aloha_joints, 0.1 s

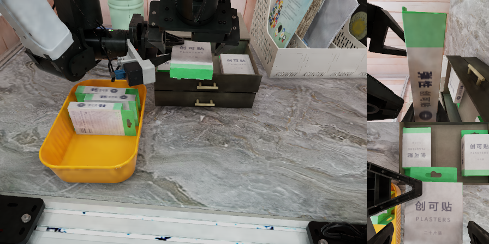R joints 59 99 90 -63 22 52, 250 -7 185, 45 6 -89, 8 -100 -2, 88. L joints -23 108 36 71 64 90, 296 17 160, 6 -100 -1, -1 1 -100, 20. Camera -163 -16 397, 73 3 -69, 7 -100 3
[-0.396, 1.879, 0.632, 1.233, 1.110, 1.579, 0.22, 1.031, 1.734, 1.571, -1.106, 0.385, 0.905, 0.97]

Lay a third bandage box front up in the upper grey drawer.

[-0.396, 1.879, 0.632, 1.233, 1.110, 1.579, 0.18, 1.020, 1.778, 1.574, -1.111, 0.380, 0.917, 0.91]
